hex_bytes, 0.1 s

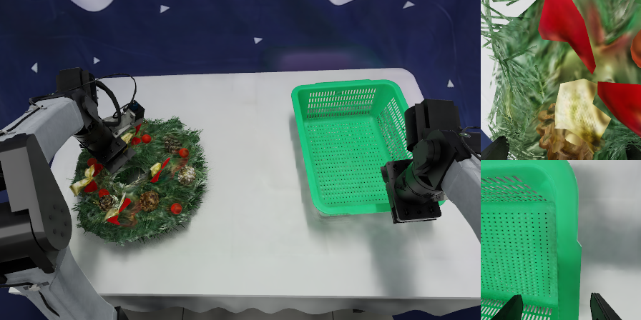R 281 576 255, 13 97 19, 6 18 -98, 56. L -326 638 420, -12 95 29, 72 28 -63, 92. Camera 701, -3 85 52, 100 3 0

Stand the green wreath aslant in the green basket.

7F680385F8008008006737F9802837800800800000
